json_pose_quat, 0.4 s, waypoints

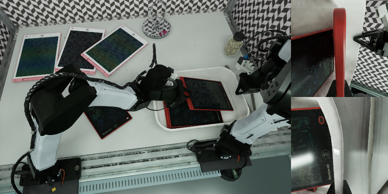R 198 -420 62, 2 22 -97, -1 -97 -22, 7. L 197 -219 86, 3 -91 -41, 3 -41 91, 5. Camera -109 -5 704, 46 -6 -89, -13 -99 0
{"right": {"position": [0.198, -0.420, 0.062], "rotation": [0.113, -0.994, 0.006, -0.010], "gripper": 0.007}, "left": {"position": [0.197, -0.219, 0.086], "rotation": [0.541, 0.841, 0.022, 0.003], "gripper": 0.005}}

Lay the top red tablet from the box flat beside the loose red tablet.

{"right": {"position": [0.182, -0.414, 0.052], "rotation": [0.120, -0.992, 0.007, 0.024], "gripper": 0.000}, "left": {"position": [0.194, -0.206, 0.127], "rotation": [0.559, 0.829, 0.001, 0.000], "gripper": 0.000}}
